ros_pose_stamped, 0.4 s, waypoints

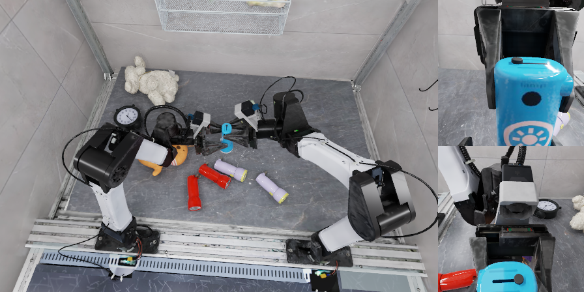R 296 4 221, 1 97 -22, 100 -1 -1, 38. L 305 14 171, 3 -100 3, -100 -3 4, 61. Camera -113 8 840, 50 3 -87, 6 -100 1
right_pose: {position: {x: 0.2964, y: 0.0038, z: 0.2212}, orientation: {x: -0.559, y: -0.547, z: -0.441, w: 0.440}}
right_gripper: {position: 0.0380}
left_pose: {position: {x: 0.3053, y: 0.0140, z: 0.1712}, orientation: {x: 0.510, y: -0.475, z: 0.504, w: 0.510}}
left_gripper: {position: 0.0609}

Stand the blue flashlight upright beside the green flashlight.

right_pose: {position: {x: 0.3223, y: -0.0344, z: 0.2156}, orientation: {x: -0.639, y: -0.442, z: -0.518, w: 0.358}}
right_gripper: {position: 0.0000}
left_pose: {position: {x: 0.2982, y: 0.0894, z: 0.1755}, orientation: {x: 0.588, y: -0.438, z: 0.504, w: 0.456}}
left_gripper: {position: 0.0620}
